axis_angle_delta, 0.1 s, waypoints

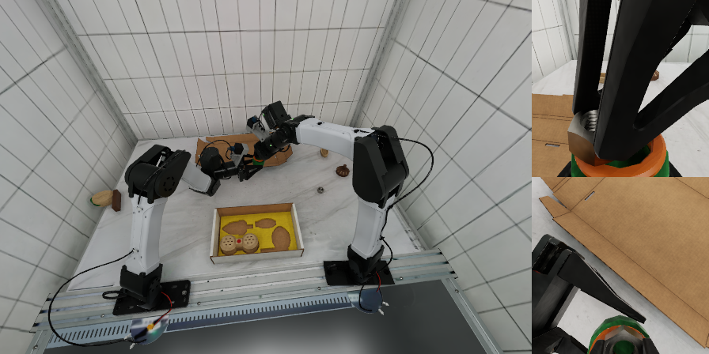R 417 -38 152, 46 44 -77, 67 -74 -3, 23. L 413 -33 105, 23 -97 -3, -97 -23 -6, 48. Camera -164 -1 675, 66 -7 -75, -11 -99 0

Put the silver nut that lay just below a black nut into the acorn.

right position: -0.8 -0.3 -0.2; rotation: -0.81 0.59 -0.02 4.9; gripper: 1.6
left position: 0.1 0.1 -0.1; rotation: 0.39 0.66 0.65 0.9; gripper: 3.7
